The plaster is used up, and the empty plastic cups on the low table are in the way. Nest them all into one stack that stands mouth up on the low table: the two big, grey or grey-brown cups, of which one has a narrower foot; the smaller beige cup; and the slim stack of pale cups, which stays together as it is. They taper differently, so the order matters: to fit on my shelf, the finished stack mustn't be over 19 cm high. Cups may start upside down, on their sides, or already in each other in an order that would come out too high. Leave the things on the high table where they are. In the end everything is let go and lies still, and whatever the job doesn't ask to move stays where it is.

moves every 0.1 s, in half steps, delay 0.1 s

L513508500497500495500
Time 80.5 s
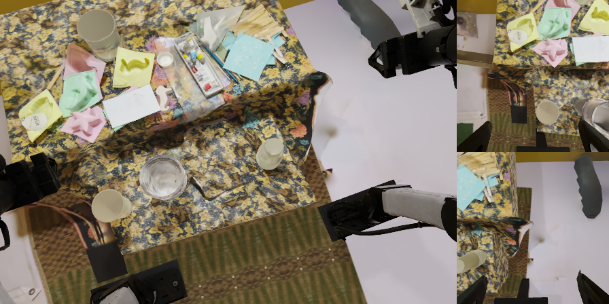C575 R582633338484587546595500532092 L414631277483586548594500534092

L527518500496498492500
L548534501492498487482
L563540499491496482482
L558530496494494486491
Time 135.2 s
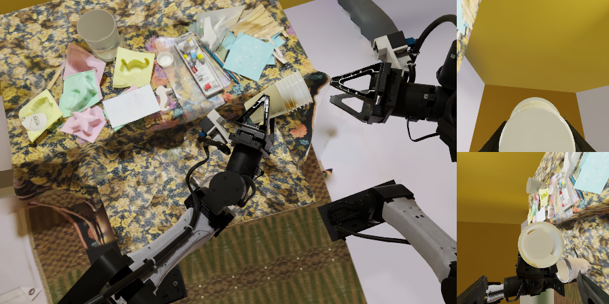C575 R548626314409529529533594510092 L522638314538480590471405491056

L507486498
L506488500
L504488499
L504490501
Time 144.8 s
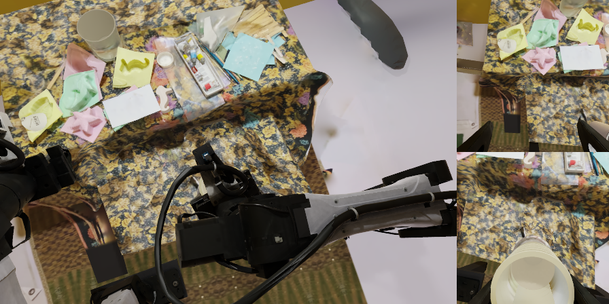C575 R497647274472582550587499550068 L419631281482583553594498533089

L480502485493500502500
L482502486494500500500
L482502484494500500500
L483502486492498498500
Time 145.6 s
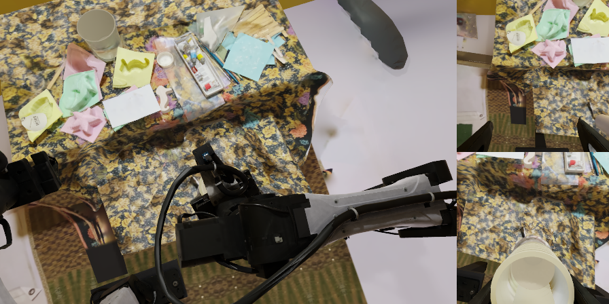C575 R497647274472582550587499550068 L414631278483586548594500534089

L496502494
L496502494
L496504494
L497502497
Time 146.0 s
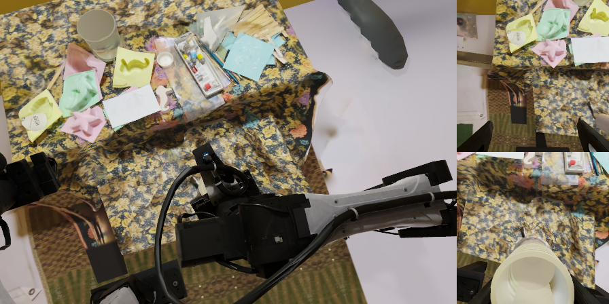C575 R497647274472582550587499550068 L414631277483586548594500534089

hold
hold
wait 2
R500504500495500496500
R499508502490500493500
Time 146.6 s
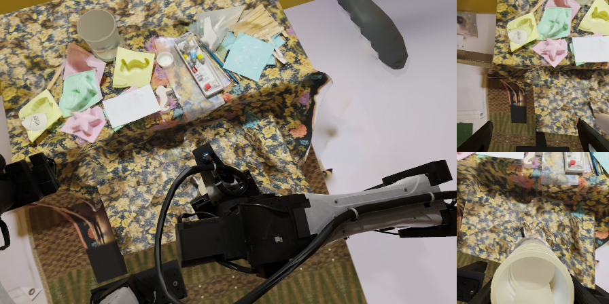C575 R497647274473582550587499550068 L414631277483586547594500534089

R497526503485500489500
R494542504479500487500
R498564508481500488500
R500580506486498491500
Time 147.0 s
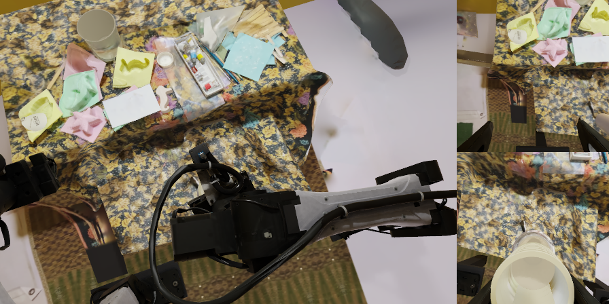C575 R496650274476587544587499550068 L414631277483586547594500534089

R507570504493496489500
R517558506496498492500
R516552509
R516548509
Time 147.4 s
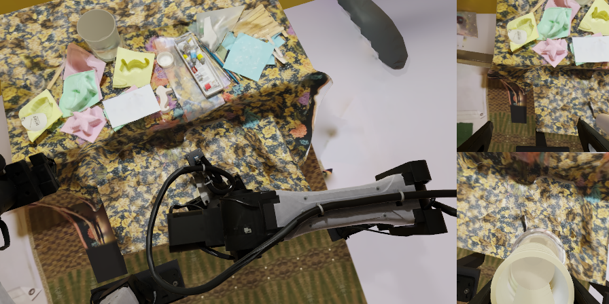C575 R494663273479589540587498550068 L414631277483586547594500534089

R518530510
R515518511
R515510511
R515508511
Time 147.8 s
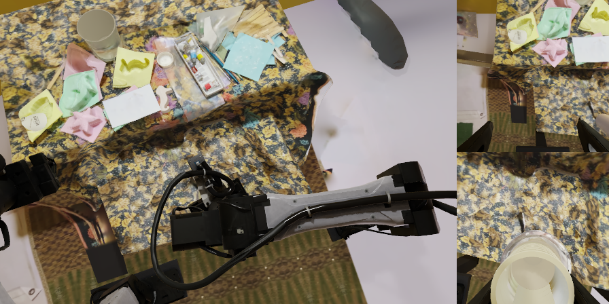C575 R495671273480590540587497550068 L414631277483586547594500534089

R516508509
R514508509
R514508509
R514510509
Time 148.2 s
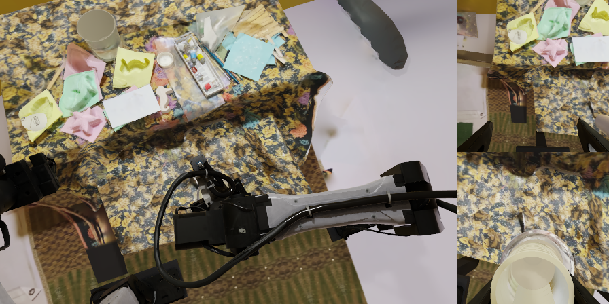C575 R495672273479589540587498550068 L414631277483586547594500534089

R514514509
R515514507
R515514507
R515512505496498494518
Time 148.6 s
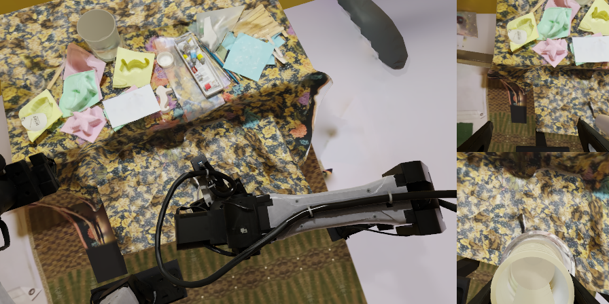C575 R495673274478589541587499550068 L414631277483586547594500534089

R515512505496498494518
R515510507497498497510
R514510509
R510502507
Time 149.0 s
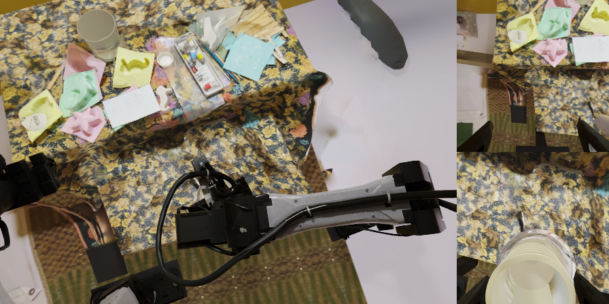C575 R496675274480590539586497550085 L414631277483586547594500534089

R504492506
R501488503
R501492503
hold
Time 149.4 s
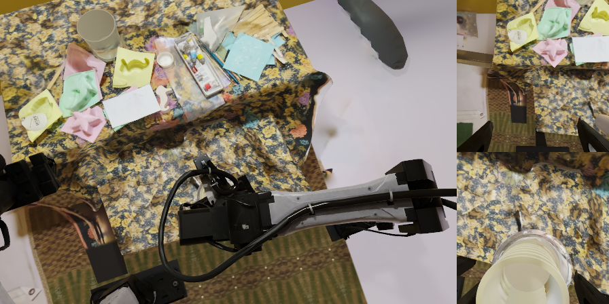C575 R497674274479590539586498551085 L414631277483586547594500534089

hold
hold
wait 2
R501488496
R505478491
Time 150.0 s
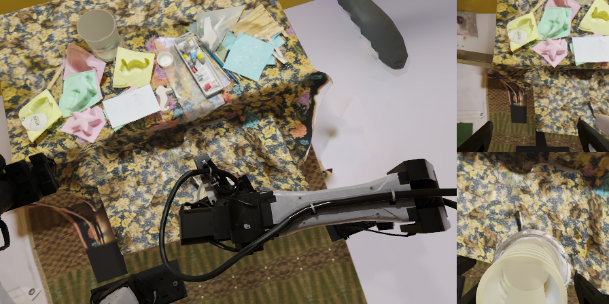C575 R497674274479590539586498551085 L414631277483586547594500534089

R509448484
R510420476
R517400493499502510500
R530396505498502512500
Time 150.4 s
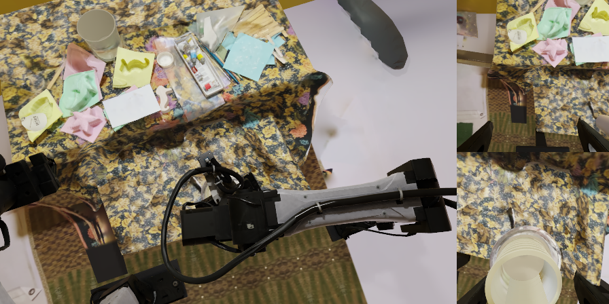C575 R502667274484590539586493551085 L414631277483586547594500534089

R552398536499502510506
R564406554499500510506
R559424557499498508500
R548446541
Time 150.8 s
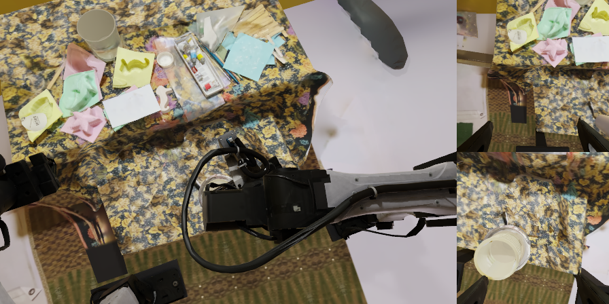C575 R512651282479590539588499548090 L414631277483586547594500534089

R538470525501494498500
R530486518500494494500
R525490514500496494500
R520492509
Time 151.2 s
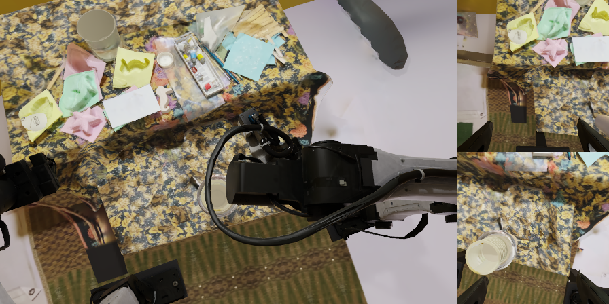C575 R518646286478589540587499550090 L414631277483586547594500534089

R517494506
R515494505
R515494505
R517494506
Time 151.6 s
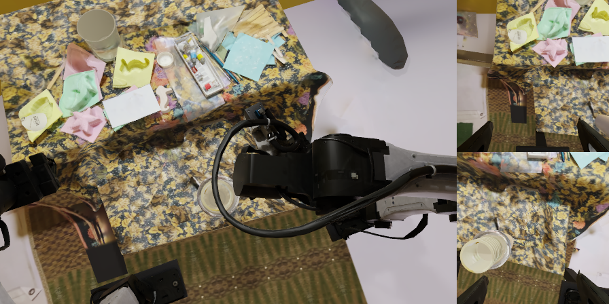C575 R520645287478589540587499550090 L414631277483586547594500534089

R517494506
R513496504
R508500501
R504502499
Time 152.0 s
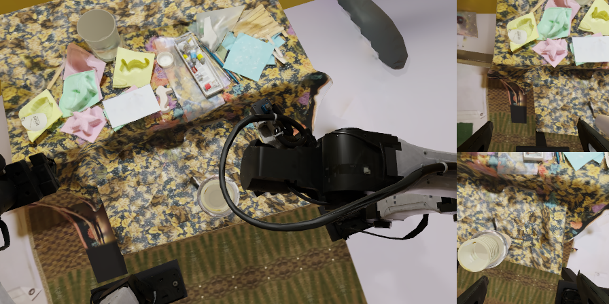C575 R522643289478589540587499550090 L414631277483586547594500534089

R504502499
R504502499
R503502499
hold
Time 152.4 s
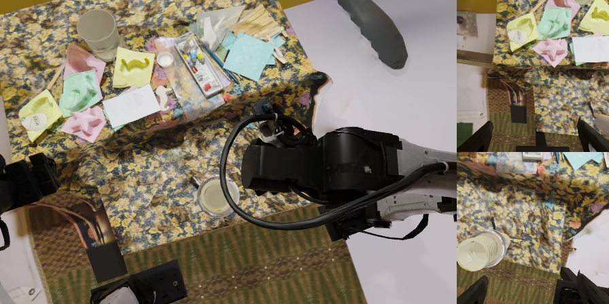C575 R522644289479589539586498550090 L414631277483586547594500534089

hold
hold
hold
hold
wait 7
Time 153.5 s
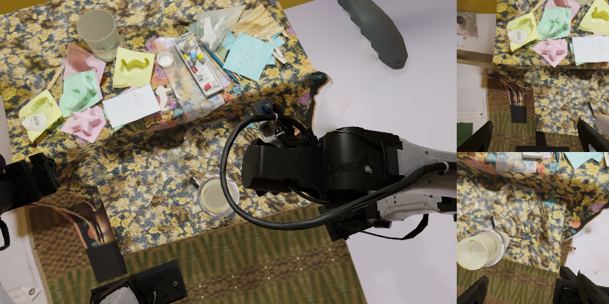C575 R523644289479590539586498551090 L414631277483586547594500534089

hold
hold
hold
hold
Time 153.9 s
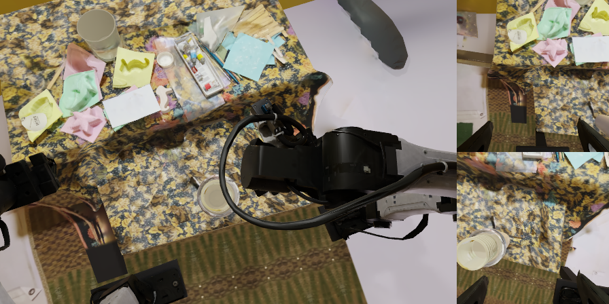C575 R522644289479590539586498551090 L414631277483586547594500534089

done
